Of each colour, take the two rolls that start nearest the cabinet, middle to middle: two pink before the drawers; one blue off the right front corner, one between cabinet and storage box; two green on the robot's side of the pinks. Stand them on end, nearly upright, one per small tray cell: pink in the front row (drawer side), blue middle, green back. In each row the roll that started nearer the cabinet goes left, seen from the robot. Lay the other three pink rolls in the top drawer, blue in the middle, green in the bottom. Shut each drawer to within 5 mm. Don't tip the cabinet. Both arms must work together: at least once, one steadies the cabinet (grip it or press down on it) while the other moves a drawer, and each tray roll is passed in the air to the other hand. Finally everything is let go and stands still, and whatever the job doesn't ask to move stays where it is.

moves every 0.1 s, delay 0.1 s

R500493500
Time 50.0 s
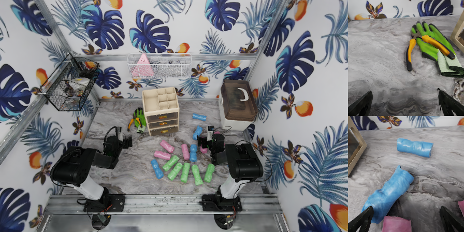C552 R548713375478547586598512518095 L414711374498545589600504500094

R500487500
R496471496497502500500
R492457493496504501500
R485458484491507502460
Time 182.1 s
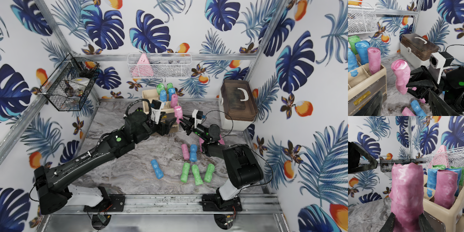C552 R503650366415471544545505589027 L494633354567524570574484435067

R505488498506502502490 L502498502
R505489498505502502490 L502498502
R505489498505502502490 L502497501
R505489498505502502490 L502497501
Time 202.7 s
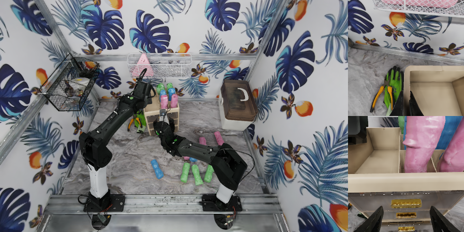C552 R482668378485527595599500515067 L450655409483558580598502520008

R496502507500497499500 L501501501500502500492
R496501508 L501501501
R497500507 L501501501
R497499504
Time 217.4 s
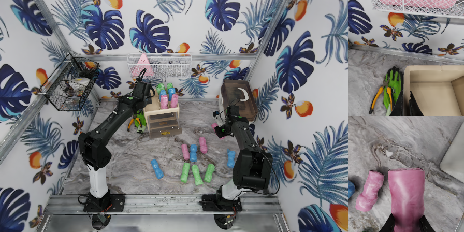C552 R563689368489592537589492545026 L451655409484557580598501519008

R449446491506472496490
R449447491507473496490
R448450490507473496490
R449452490507473496490
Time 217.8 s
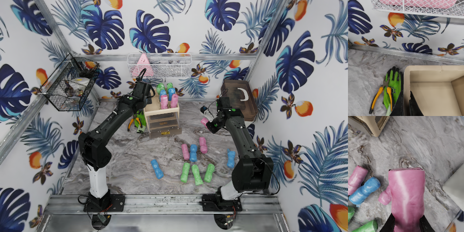C552 R545673367481590539572485568026 L451655409484557580598501519008

R449456491507473495490
R450461493506474494490
R455472495504476494490
R460480496503479494490
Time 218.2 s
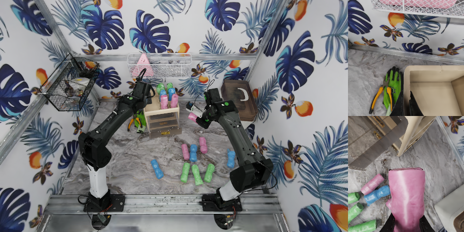C552 R527658366472587541549476584026 L451655409484557580598501519008

R468484497503482494490
R467484497504483494490
R465484498505482494490
R467486499504483495490
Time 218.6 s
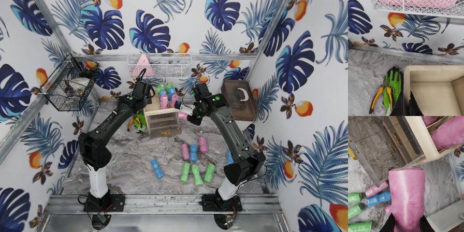C552 R515652366468587538530471591026 L451655409484557580598501519008

R466491500504482495490
R464494500505481495490
R467497499504483495490
R469502499505483495490
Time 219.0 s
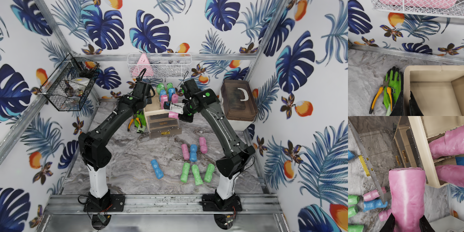C552 R502649366464587535512467594026 L451655409484557580598501519008

R474506501505485496490
R477508501504486496490
R479507504505488497490
R483503505505491499490
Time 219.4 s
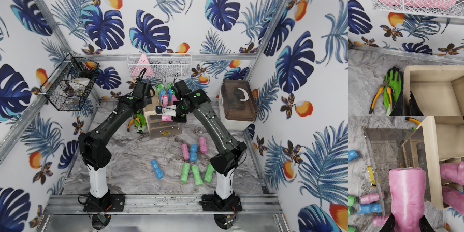C552 R495652365463588531497466594026 L451655409484557580598501519008

R486503505505493499490
R488502505505494500490
R488504505504494500490
R488506506504494500490
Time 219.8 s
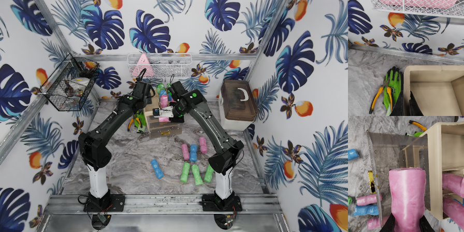C552 R492653365462587531491463592026 L451655409484557580598501519008

R488509505503494499490
R488511504502494499490
R489510504502495499490
R492508504502496500490
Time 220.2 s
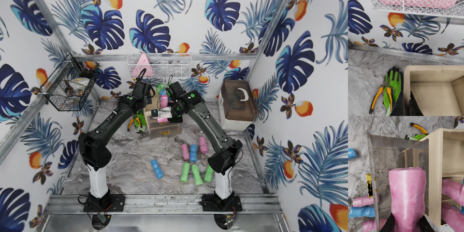C552 R490654366462587531487462591026 L451655409484557580598501519008

R493506503502497500490
R494504503
R495502502
R495502502
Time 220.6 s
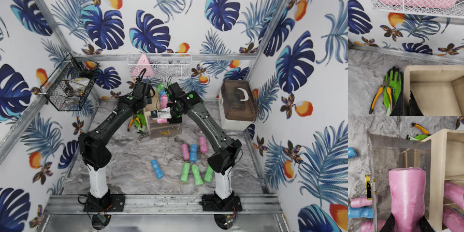C552 R490655366462587531485462591026 L451655409484557580598501519008

R495502502
R495502502
R495502502
R495502502
R495502502
R495502502
R495502502
R496502502
R498502501
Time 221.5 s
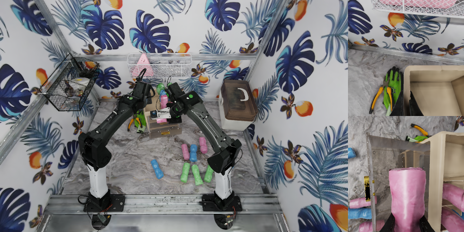C552 R489655366461587531484460591026 L451655409484557580598501519008

R499502501
hold
hold
hold
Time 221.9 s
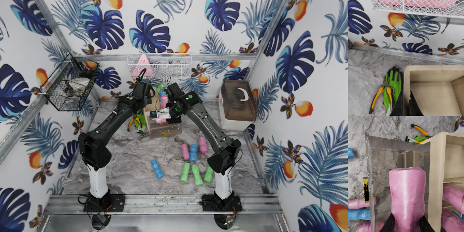C552 R488656366461587531484460590026 L451655409484557580598501519008

hold
R499506502
R498512505501500501490
R496522509
R495524513504500502490
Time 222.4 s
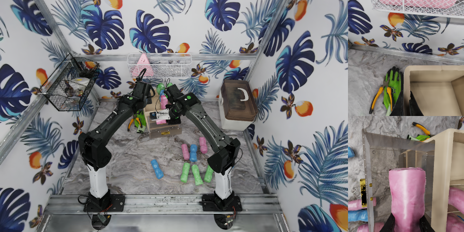C552 R488663367463589528483463592026 L451655409484557580598501519008

R495515516507500504490
R496506518508500505490
R497496519508501505490
R497493519508501505490
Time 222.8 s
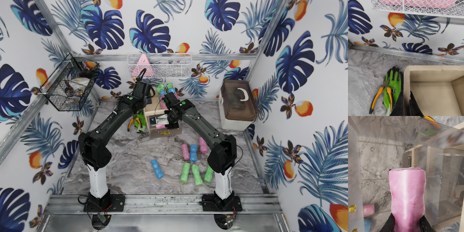C552 R486673370463588529482463591026 L451655409484557580598501519008

R499496516506501504490
R501501513503501503490
R502500509502501502517
R502498506501501502517
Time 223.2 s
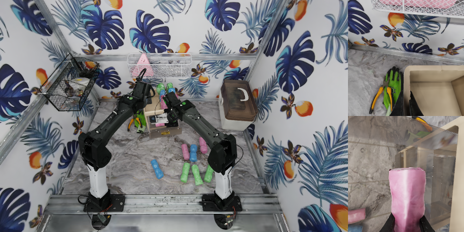C552 R485673374461586533483458589027 L451655409484557580598501519008

R501499504500500501515
R502500502
R502500501
R502500501
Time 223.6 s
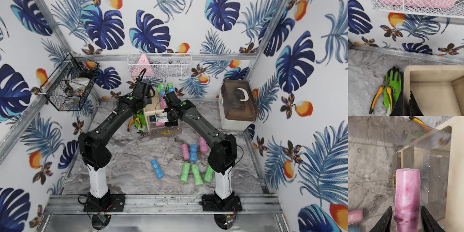C552 R485672375460585534483457589042 L451655409484557580598501519008

R503493498
R503486495
R506472488497501500500
R509460483496503500500
R522458486496510500517
